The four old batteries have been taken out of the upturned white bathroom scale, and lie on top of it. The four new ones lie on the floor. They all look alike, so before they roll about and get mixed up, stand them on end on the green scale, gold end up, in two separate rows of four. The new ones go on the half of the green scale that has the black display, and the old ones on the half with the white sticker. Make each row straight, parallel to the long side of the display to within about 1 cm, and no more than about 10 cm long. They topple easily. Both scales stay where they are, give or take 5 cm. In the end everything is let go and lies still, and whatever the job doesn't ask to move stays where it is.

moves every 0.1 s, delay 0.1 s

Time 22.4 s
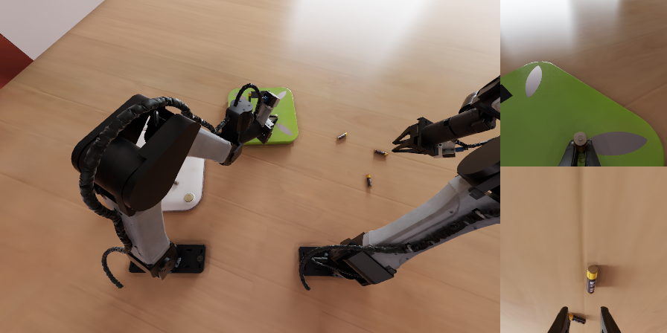C568 R620629318473595515464505407027 L521625346570534562567496426009

R496500493496501501500 L502493501503500498492
R496500494496501501500 L501497500
R496500496
R497500498 L499502500
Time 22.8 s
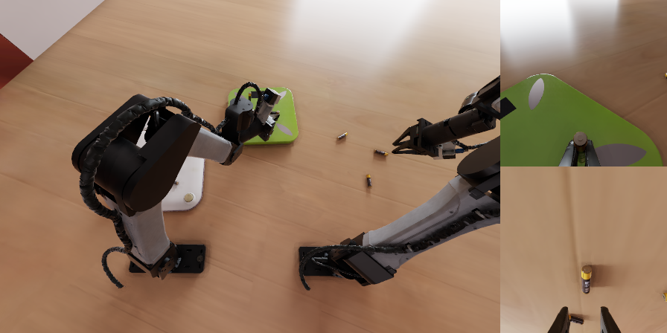C568 R619629317472595513463502407027 L523621347572529564567498426009

R498500500 L499503499
L499503499
L499503499
L499503499
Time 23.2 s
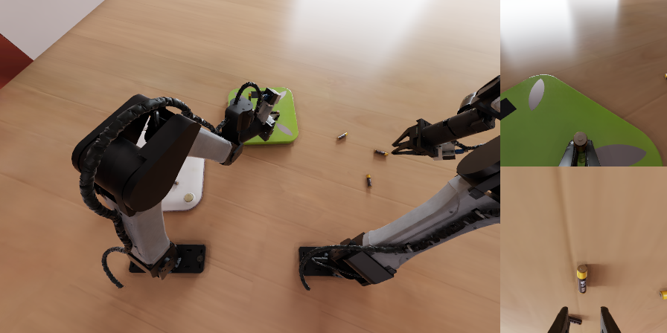C568 R619629317472595511462500407027 L523621347572528564567498426009

L499503499
L499503499
L499503499
R501509504501499499500 L498508498500500500492
R501518508 L496514497501501500492
R499525508 L495518496500500500492
R497531504500499501500 L495519495499500501492
R496526499499500502500 L497509497
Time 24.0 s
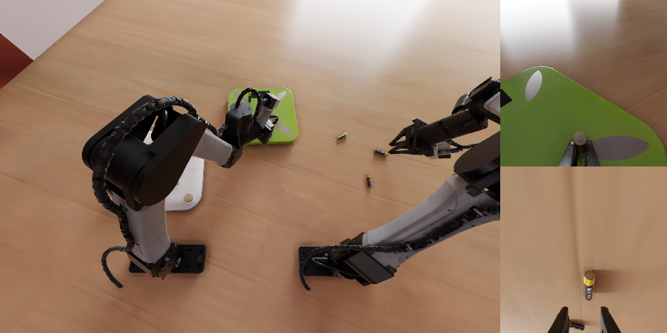C568 R618633318472595512464501407027 L522626346571530563567498426009

R497520498499500502500 L498500500
R499512499 L498499500
R499508499 L498499500
R499507499 L498500500
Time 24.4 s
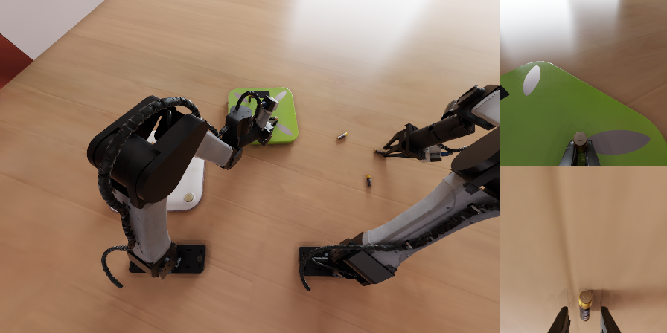C568 R617637318471595510464499407027 L522627346571530563567498426009

R499507499 L498500500
R499507499 L498500500
R499507499
R498506499
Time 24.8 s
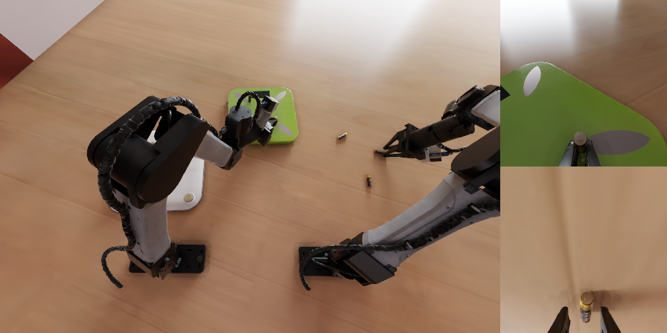C568 R617637318471595510464499407027 L522627346571530563567498426009

R499503499
hold
hold
hold
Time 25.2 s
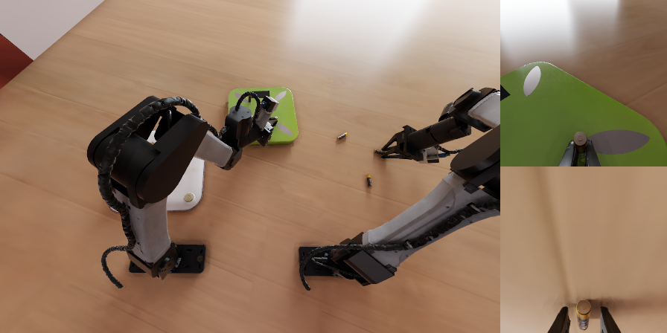C568 R617639318471595510464499407027 L522627346571530563567498426009

R500500500500500500472 L500500499500501500520
R500500500500500500472 L500500499500501500520
R500500500500500500490 L500500499500501500516
R500500500500500500491
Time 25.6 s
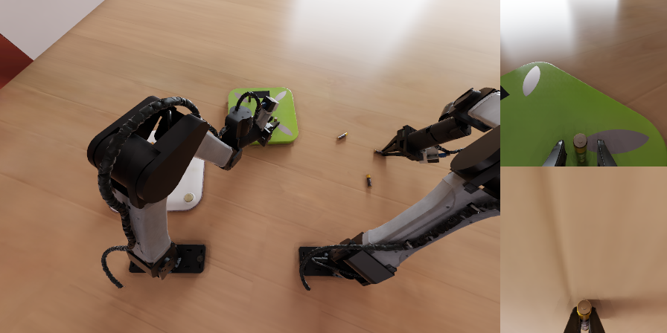C568 R617639318471595510464499407009 L522627346572530563567498425027

R500500500500500500491
R500500500500500500491
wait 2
R502489502502500498491 L500486502502499499500
R504479504505500495491 L501472503505499497500
R495472514516484495491 L501463504507500496500
R486465525527468494491 L501456504508499495500
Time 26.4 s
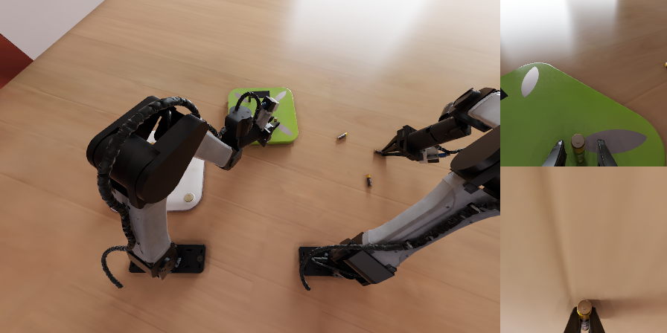C568 R617639318471595510465499406009 L522626346572529563566498425028

R467459537537454493491 L481473494492490496500
R451457547542446492491 L461494484475480497500
R435459551544443491491 L436511466457467497500
R431460552546443491491 L421520455447458498500
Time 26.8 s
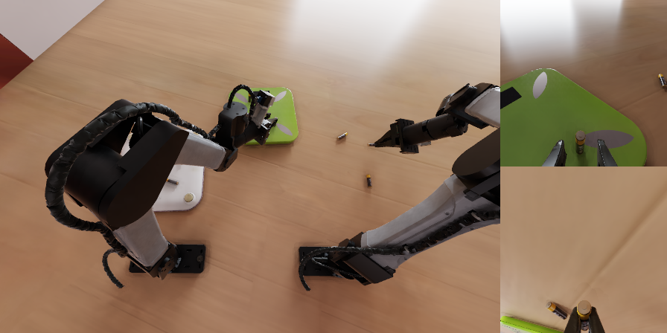C568 R607633325467591524504526404009 L517620342568532566572490431028

R429462550547444491491 L416520445444455498500
R430461550548445491491 L417520440443454498500
R428461549550446492491 L420521436443456498500
R426461549552447492492 L422522431442457498500
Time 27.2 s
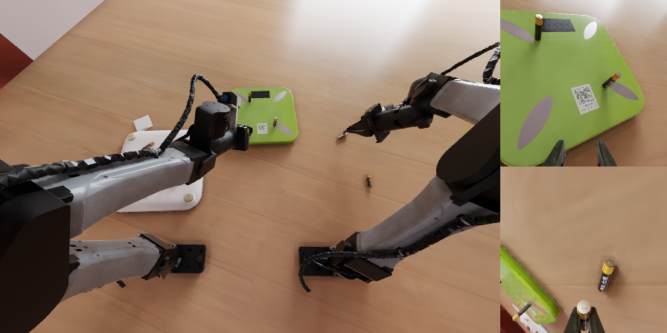C568 R583628338454582533552556435009 L495618327545560566589462474028

R424461547554448493491 L425518430442458498500
R423460546555449494491 L431507433444459497500
R423462545556449496491 L435500436446460495500
R422466543556450497491 L437497435447462494500
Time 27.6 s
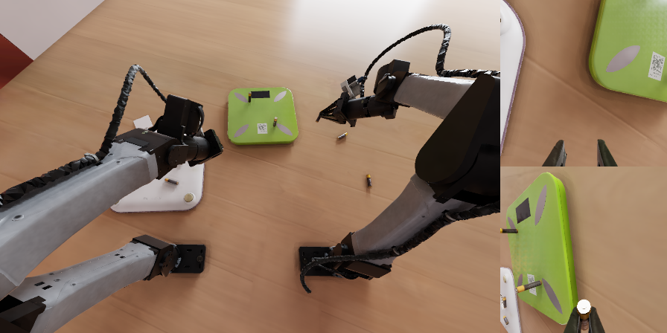C568 R559622351438569538574567497009 L472621312525587543585459533028

R423472543557451499491 L437499436448463494500
R423475541557452501491 L439501438448465494500
R424477539557454503491 L444505446454469494500
R425478536557455505491 L448505455460473495500
